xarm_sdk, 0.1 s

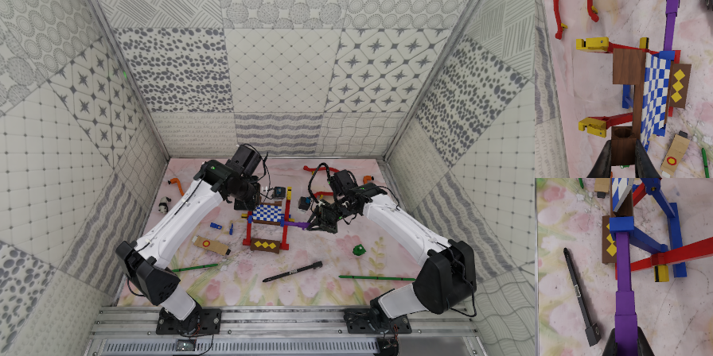R 257 -97 167, 1 59 -81, 99 -13 -8, 16. L 301 89 270, 34 -31 -89, -92 7 -38, 21. Camera -118 57 881, 64 -1 -77, 0 -100 0
right.set_servo_cartesian([257.3, -96.5, 167.5, -174.5, -35.7, 79.3])
right.set_gripper_position(147)
left.set_servo_cartesian([300.9, 88.8, 269.8, -156.6, -15.2, -100.9])
left.set_gripper_position(192)

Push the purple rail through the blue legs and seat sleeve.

right.set_servo_cartesian([260.1, -96.7, 169.4, -176.1, -35.9, 80.7])
right.set_gripper_position(0)
left.set_servo_cartesian([301.1, 89.2, 269.8, -156.6, -15.1, -100.8])
left.set_gripper_position(0)
